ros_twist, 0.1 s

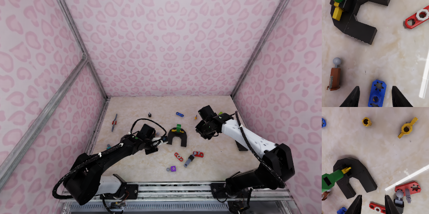R 289 -170 135, 29 13 -95, -66 -69 -30, 31. L 235 105 79, 30 -41 -86, -95 -22 -23, 45. Camera -133 67 872, 66 0 -75, -1 -100 -1

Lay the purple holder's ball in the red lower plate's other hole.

right_twist: {linear: {x: 0.004, y: 0.001, z: 0.001}, angular: {x: 0.01, y: -0.02, z: 0.03}}
right_gripper: {position: 0.031}
left_twist: {linear: {x: -0.124, y: -0.078, z: -0.038}, angular: {x: -0.30, y: 0.16, z: -0.15}}
left_gripper: {position: 0.046}
